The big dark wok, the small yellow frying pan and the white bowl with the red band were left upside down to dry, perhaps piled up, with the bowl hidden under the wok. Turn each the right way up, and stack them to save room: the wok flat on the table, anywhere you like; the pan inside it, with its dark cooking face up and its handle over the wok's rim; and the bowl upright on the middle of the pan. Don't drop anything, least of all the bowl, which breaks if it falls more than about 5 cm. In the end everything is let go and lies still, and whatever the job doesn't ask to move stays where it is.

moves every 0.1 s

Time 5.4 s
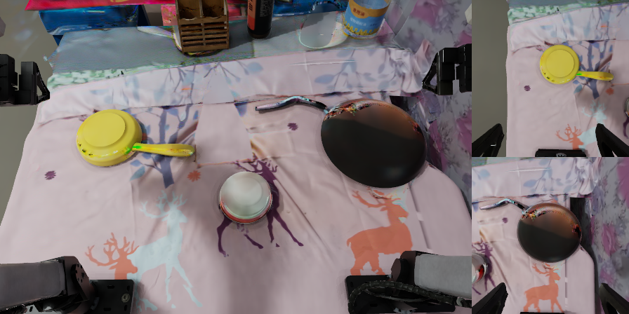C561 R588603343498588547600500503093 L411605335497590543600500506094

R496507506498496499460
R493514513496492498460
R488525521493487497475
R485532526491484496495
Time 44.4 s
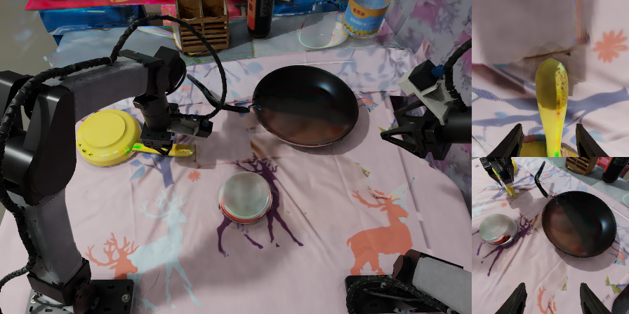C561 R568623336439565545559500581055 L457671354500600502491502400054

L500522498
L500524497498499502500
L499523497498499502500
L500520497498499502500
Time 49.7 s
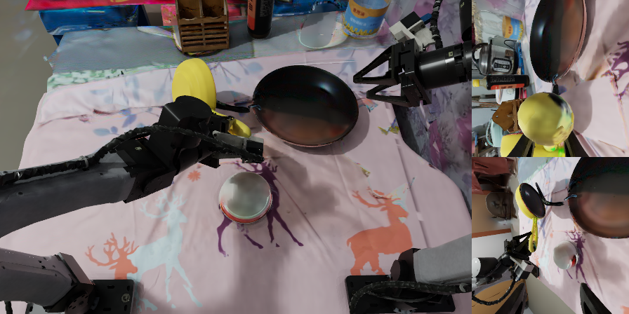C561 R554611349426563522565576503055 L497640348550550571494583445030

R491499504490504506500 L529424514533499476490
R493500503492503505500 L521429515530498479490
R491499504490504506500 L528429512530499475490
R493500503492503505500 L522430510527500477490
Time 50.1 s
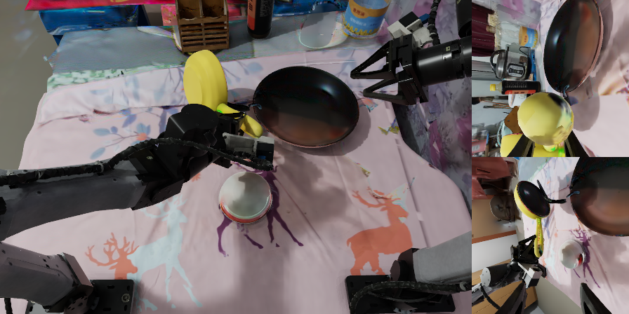C561 R552610350424562521562578495055 L503637349553539575500589454030

R491500504490504506500 L531424507528501471490
R493501503492502505500 L525425506526501473490
R494501503494501504500 L519427506524501476490
R493501504492502505500 L526425501523503471490
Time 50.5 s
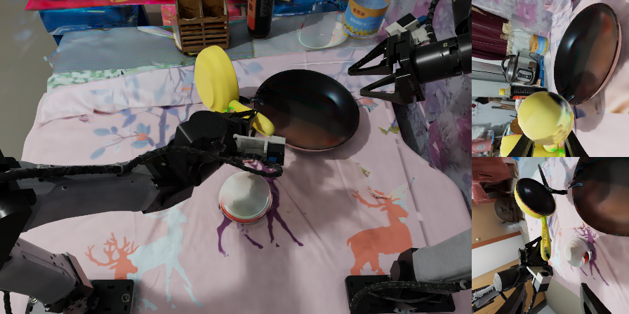C561 R551610350423561520560579489055 L509635349557530577507591460030

R493501503493502504500 L522427502522503473490
R491500504491503506500 L532426498523505468490
R492501503492502505500 L526426498522505471490
R494501503494501504500 L520423499521503473490
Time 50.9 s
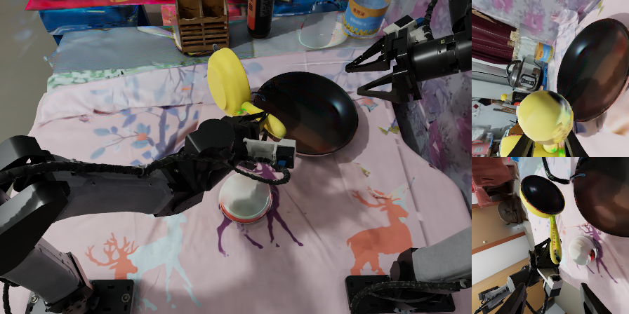C561 R550609351422559519557580482055 L515637348561523576513591462030

R496502502496500503500 L512421501521502476490
R496502501497500502500 L506420505521500477490
R497503501 L504422506520499479490
R497503501 L504425505519499480490
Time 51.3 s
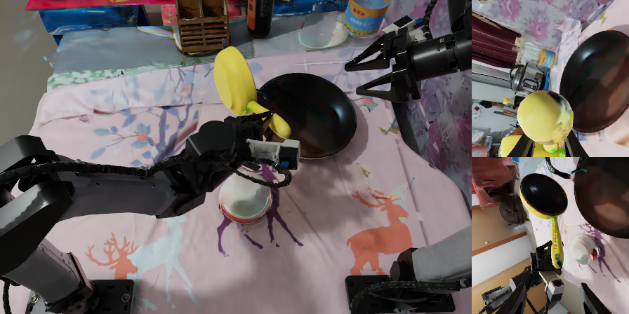C561 R549609351421559518556581480055 L517634348563519575517592463030

R495502502496500503500 L518426501519502474490
R494500503494502503500 L531428497518505469490
R495499503494502503500 L530438495516505471490
R496497502495503503500 L531451490512507473490
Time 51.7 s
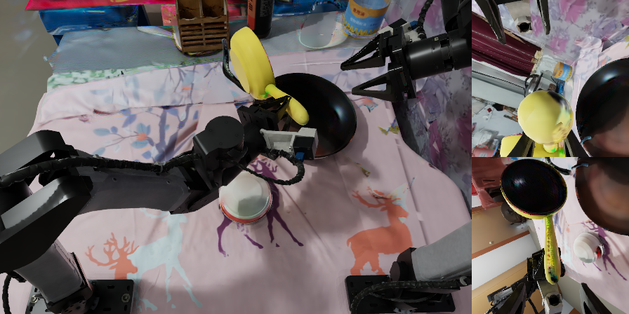C561 R548609352420558516553581475055 L525624349567502574529591472030

R497497502496503503500 L527459489509507475490
R496498501496502502500 L525460491507506475490
R497499501496502502500 L522459491507506476490
R498499501 L516458491507505477490
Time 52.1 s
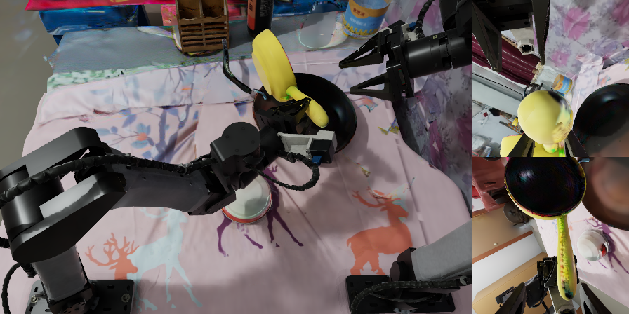C561 R547609352419557515551581471055 L534623347570495571537588470030

L512459493508504478490
L509461493507503480490
L507463493507503482490
L506465493507503483490
